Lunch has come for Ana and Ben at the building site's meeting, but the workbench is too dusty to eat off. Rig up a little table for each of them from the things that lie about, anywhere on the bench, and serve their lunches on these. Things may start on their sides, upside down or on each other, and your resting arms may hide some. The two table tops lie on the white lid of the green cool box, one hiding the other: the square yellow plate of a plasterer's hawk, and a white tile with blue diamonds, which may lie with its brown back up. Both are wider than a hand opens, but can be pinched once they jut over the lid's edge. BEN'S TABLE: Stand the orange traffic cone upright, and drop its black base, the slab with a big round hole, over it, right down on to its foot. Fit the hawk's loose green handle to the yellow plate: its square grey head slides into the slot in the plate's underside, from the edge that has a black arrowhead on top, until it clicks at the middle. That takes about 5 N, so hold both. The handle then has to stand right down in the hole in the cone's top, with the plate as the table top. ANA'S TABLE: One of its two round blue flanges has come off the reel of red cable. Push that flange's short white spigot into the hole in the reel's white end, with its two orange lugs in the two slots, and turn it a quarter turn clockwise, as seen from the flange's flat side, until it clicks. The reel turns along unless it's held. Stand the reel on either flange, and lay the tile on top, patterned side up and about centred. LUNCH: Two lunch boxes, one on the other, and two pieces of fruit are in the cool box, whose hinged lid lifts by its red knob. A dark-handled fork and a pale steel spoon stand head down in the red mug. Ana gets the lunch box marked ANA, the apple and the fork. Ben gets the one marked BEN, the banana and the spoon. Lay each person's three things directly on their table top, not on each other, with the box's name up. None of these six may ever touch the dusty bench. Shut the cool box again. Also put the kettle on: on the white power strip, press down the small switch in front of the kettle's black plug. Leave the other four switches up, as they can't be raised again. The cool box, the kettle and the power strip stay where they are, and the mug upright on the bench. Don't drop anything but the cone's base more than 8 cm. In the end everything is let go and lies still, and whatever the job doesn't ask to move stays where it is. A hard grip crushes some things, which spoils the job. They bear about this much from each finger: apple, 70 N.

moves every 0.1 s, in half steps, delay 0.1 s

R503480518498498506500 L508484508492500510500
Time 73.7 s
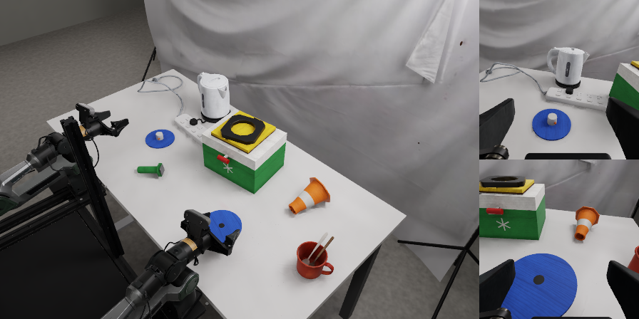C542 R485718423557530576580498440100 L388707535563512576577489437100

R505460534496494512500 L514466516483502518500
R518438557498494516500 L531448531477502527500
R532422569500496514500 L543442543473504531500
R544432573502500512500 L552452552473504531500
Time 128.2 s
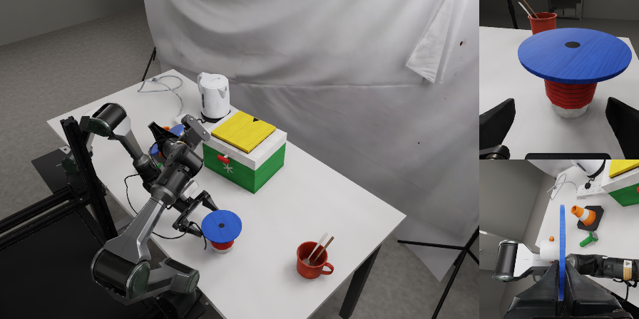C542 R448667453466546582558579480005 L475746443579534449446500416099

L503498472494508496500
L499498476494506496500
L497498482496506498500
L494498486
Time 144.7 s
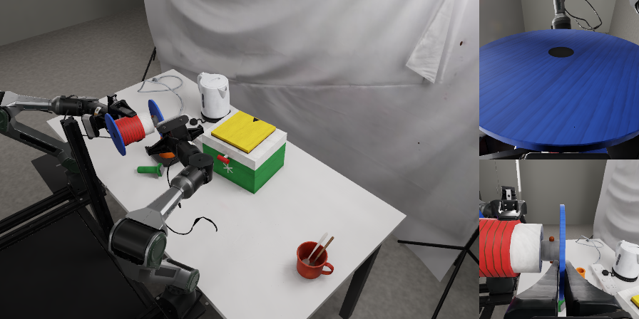C542 R443667469447511584585499553005 L425666467578488439506599488074

R472496483498488504496
R469494479498490502496
R463494477500490502496
R463496477500488500496
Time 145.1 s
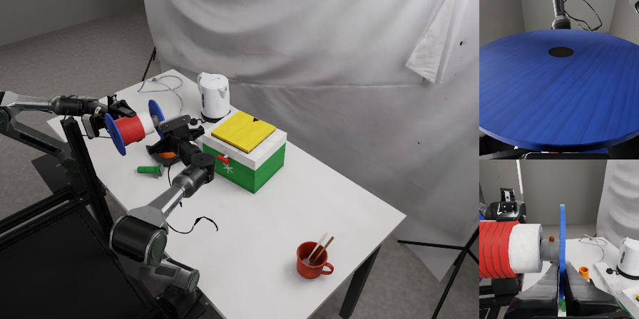C542 R443667469448511584585502553005 L425666467578488439506599488074

R465496477500488500496
R467496477500486500496
R467496479500486500496
R467496479500486500496
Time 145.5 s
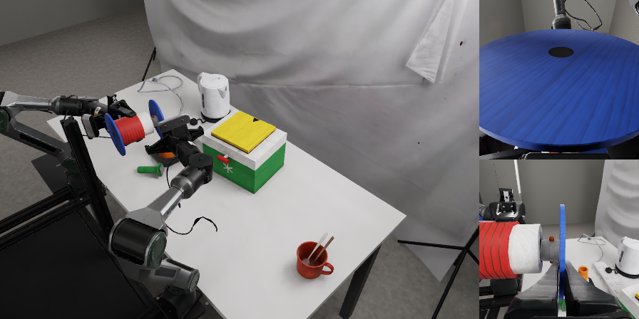C542 R443667469448512585585502552005 L425666467578488438506599488074

R467496477500486500496
R469496479500486500496
R470498483500486500496 L502502504
R472498485500488500496 L504504506
R474498487500488500496 L506504506
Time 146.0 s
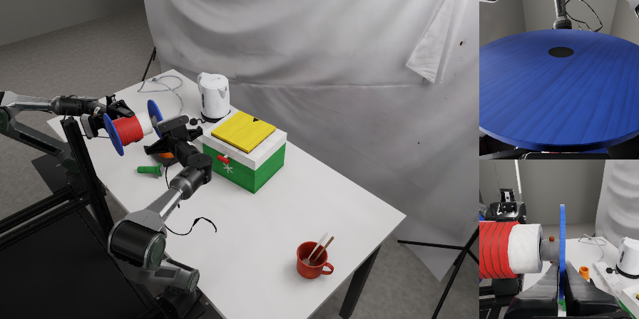C542 R442667468448512585585502552005 L424665466577487437507599488074

R474498487500488500496 L506504508
R476500487500488500496 L508506508500494502490
R476500487500488500496 L508506508500494502490
R476500487500488500496 L508506510500494502490
R478498487500490500496 L510506512500494502490
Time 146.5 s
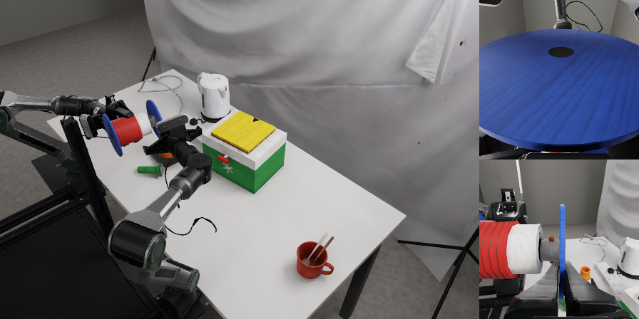C542 R441667468447512584585502553005 L424665466576487436507599488074

R480498489500490500496 L510506512500494502490
R480498489500490500496 L510506512500494502490
R480498489502490500496 L510504512500494502490
R480498489502490500496 L510504512500492502490
R480498489502490500496 L510504512500492502490
R480498489502490500496 L510504512500494502490
R480498489502490500496 L510504512500494502490
R480498489502490500496 L510504512500494502490
R480498489500490500496 L510504512500494502490
R480498489500490500496 L510504512500494502490
R494498498502490500496 L510504512500494502490
R504498506502490500496 L510504512500494502490
R510498510502490500496 L510504512500492502490
R512498510502494498496 L510504512500492502490
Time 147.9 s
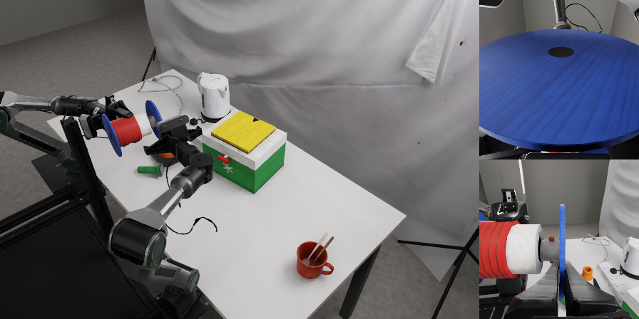C542 R441667468444512582583503556005 L424665466576487436507599488074

R516496512 L510504510500494502490
R518494511 L506502508
R520494513 L504502506
R522494513504502496496 L502502504
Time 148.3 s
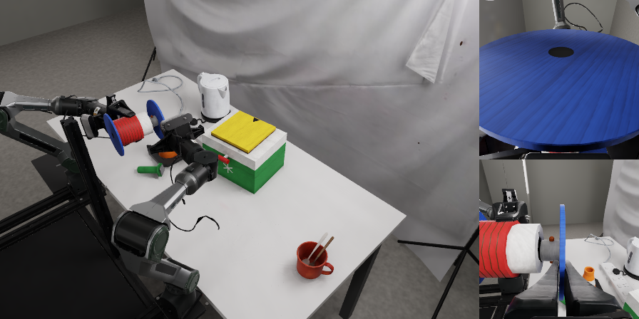C542 R443668469442512581582504557005 L425666467578487438506599488074

R526494515506504494496
R524494513504504494496
R522492511510512486496
R520492509517520478496 L498500496
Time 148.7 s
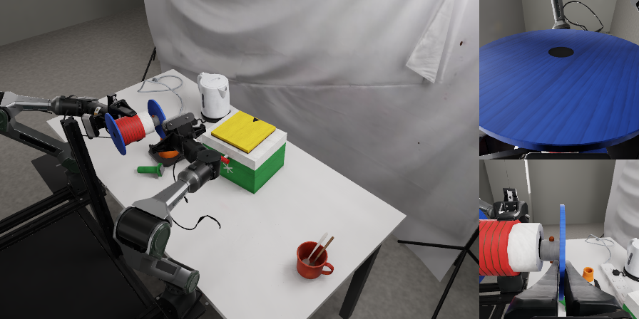C542 R443668470442512581581502558005 L425666468579488439506599488074

R520492509519524475496 L498500496
R522494509519526477496 L496500494
R522496509512520484496 L496498494
R524496511508516492496 L496498492
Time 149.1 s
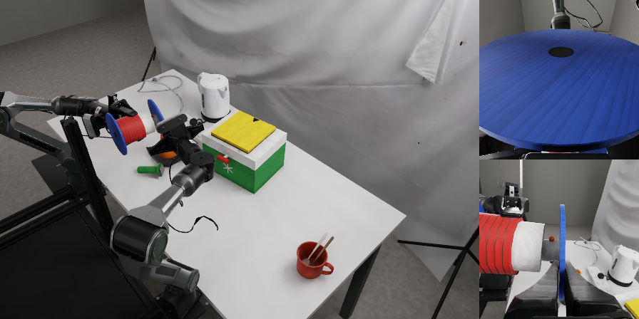C542 R443667470449511585584487552005 L426666468579488440506599488074

R524498511504512496496 L494498492
R524498511502512498496 L494498494
R524498511502512498496 L496498494
R524498511502512498496 L496498494
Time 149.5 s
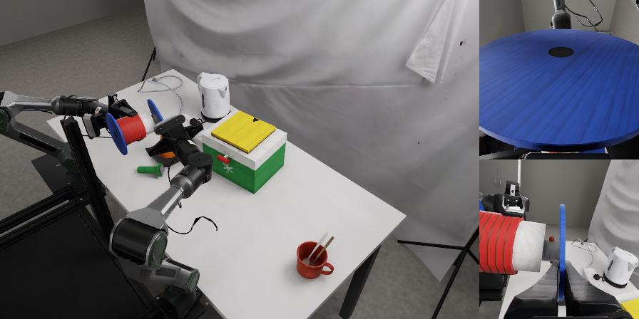C542 R443667470450511586584485551005 L426666468579488440506599488074

R524498511502510498496 L496500496
R522498511500510500496 L496500496
R520500509500508500496 L496498496
R518500509500508500496 L496498496
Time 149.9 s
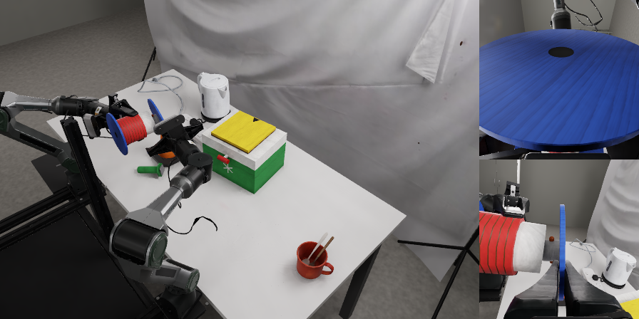C542 R443667470451510586585484550005 L426666469580488440506599488074

R514500506500506500496 L496498496
R512500506 L496498496
R508500504 L496498496
R504500502 L498498496
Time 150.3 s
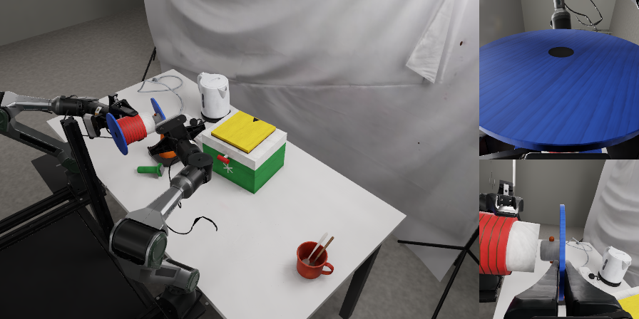C542 R445667471453510588586484548005 L426666469579488440506599488074

L498500498
L498498498
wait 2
R496498500494500498496
R492496500488502494496
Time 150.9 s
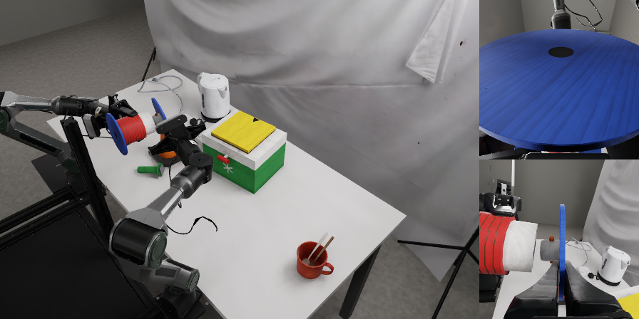C542 R445667471453511588586484548005 L426666468579488440506599488074

R492498498490502496496
R492500498492500496496
R482500487
R473496479
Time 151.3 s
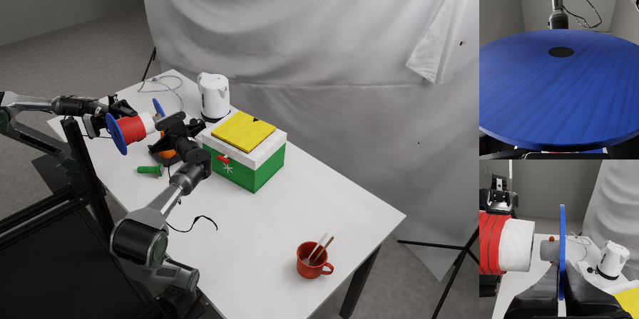C542 R445667471455516588586484548005 L426666468579488440506599488074

R477496481
R484500488
R492506492
R494504490
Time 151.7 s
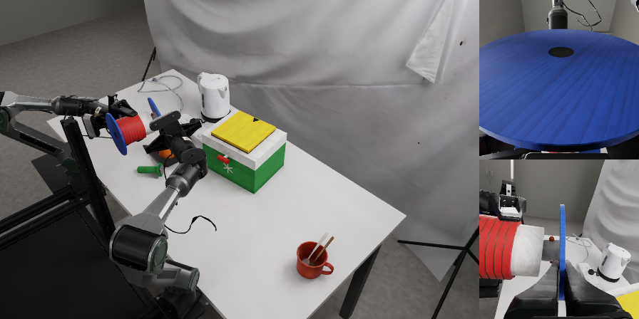C542 R443665470454515588586483548005 L426666468579488440506599488074

R494502488
R492502488498498504496
R492502490496496504496
R490504492492490510496
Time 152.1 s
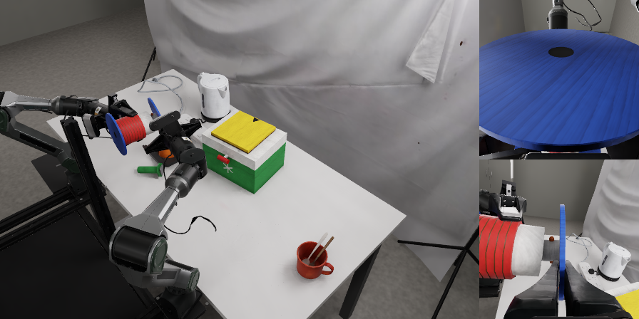C542 R443665469454516588586484548005 L426666468579488440506599488074

R490506492487486518496
R490506496485482520496
R488506498485480522496
R484504494487484518496
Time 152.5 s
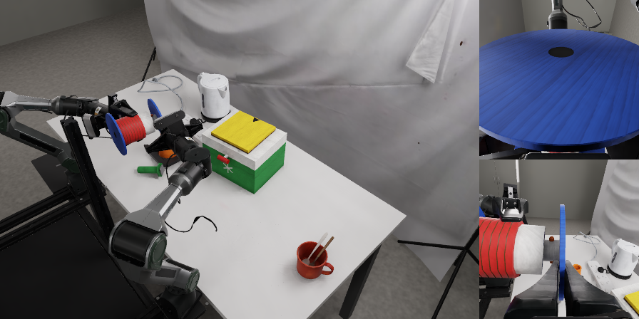C542 R443666469448517584584495553005 L426666468579488440506599488074

R476504489492486514496
R474502485494490508496
R469502481496490504496
R467502479498490504496
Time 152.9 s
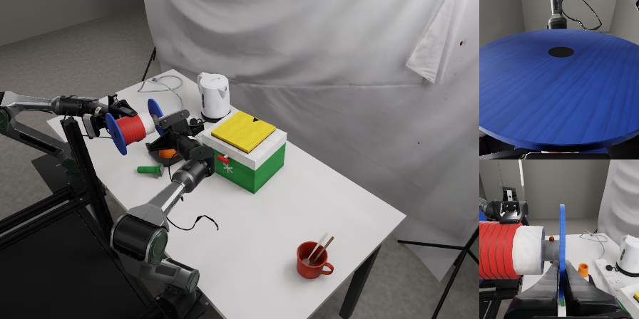C542 R443666469446517583584500555005 L426666468579488440506599488074

R467502479498492502496
R469504481498490502496
R470504483498490502496
R470504483498490502496
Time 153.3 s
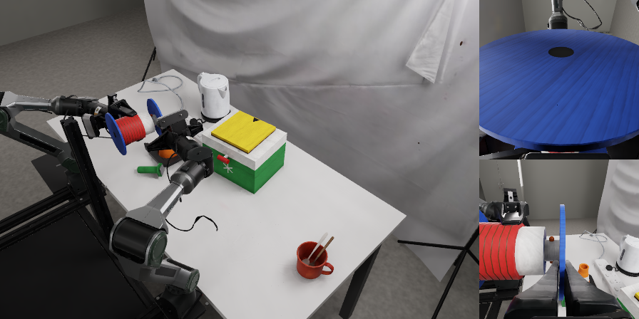C542 R442666469447516583584500554005 L426666468579488440506599488074

R472504483498490502496
R472504483496488502496
R472504485498488502496
R484504490498494502496
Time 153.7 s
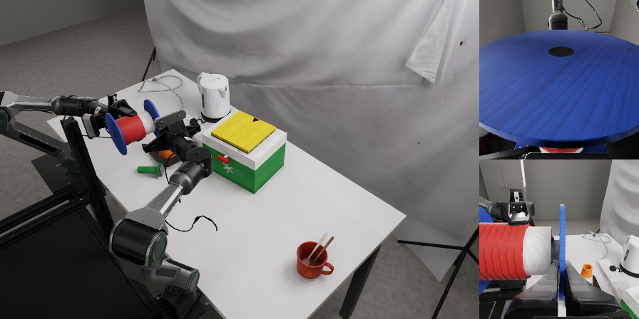C542 R439666467443516580582501558005 L426666468579488440506599488074

R498504498
hold
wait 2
R514518498494502488496 L514522498516500502490
R526532497489504476496 L528544497532500505490
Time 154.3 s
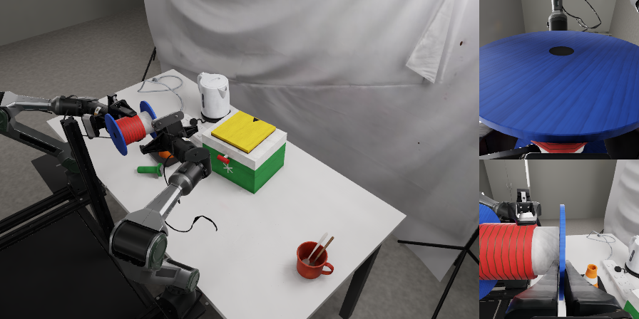C542 R439666466443517581582501557005 L426666468579489439506599489074

R534542493485508466496 L538560493544502505490
R536544491483510459496 L540564491548504503490
R536544489483512461496 L540564491550504504490
R538546491483516461496 L542566493552502504490
